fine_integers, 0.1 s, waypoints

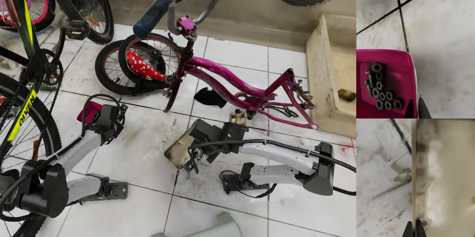R 108 -97 136, 11 31 -94, 71 64 30, 3. L 295 288 78, 57 23 -79, -41 -75 -52, 4. Camera -126 -6 877, 47 -3 -88, -6 -100 0
10762,-9689,13577,-12171,-28215,-5256,304,29471,28798,7802,-25116,7929,-7046,362

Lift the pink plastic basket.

9366,-7559,5852,-11375,-28673,-4148,0,29472,28810,7806,-25100,7978,-7084,0
